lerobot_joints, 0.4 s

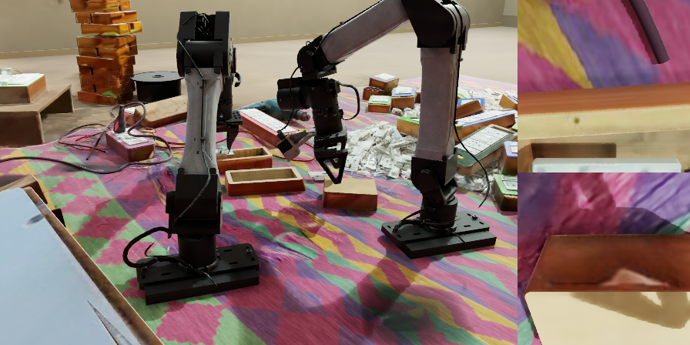R joints 36 94 63 -71 5 -28, 192 -108 77, -13 -19 -97, 90 -44 -4, 94. L joints -17 131 110 -61 -2 -13, 459 93 57, 15 -1 -99, -8 -100 0, 36. Camera -664 317 462, 89 -26 -38, -28 -96 0
{"right_j1.pos": 36.3, "right_j2.pos": 94.4, "right_j3.pos": 62.9, "right_j4.pos": -71.4, "right_j5.pos": 4.8, "right_j6.pos": -28.1, "right_grip.pos": 99, "left_j1.pos": -17.0, "left_j2.pos": 130.9, "left_j3.pos": 110.3, "left_j4.pos": -61.0, "left_j5.pos": -2.1, "left_j6.pos": -12.9, "left_grip.pos": 38}

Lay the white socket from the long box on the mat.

{"right_j1.pos": 36.8, "right_j2.pos": 92.4, "right_j3.pos": 59.8, "right_j4.pos": -64.6, "right_j5.pos": 5.5, "right_j6.pos": -29.8, "right_grip.pos": 100, "left_j1.pos": -15.3, "left_j2.pos": 126.8, "left_j3.pos": 110.8, "left_j4.pos": -64.8, "left_j5.pos": -3.6, "left_j6.pos": -22.3, "left_grip.pos": 13}
